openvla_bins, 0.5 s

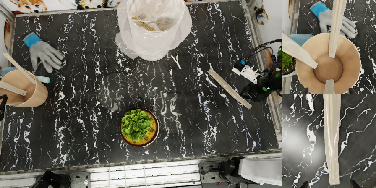R 397 -12 677, -8 19 98, 74 -65 19, 45. L -451 15 561, 0 -54 84, 100 -2 -1, 46. Camera 746, -1 -24 -97

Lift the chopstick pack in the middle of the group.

129 136 164 126 129 127 124 129 134 103 128 128 128 135
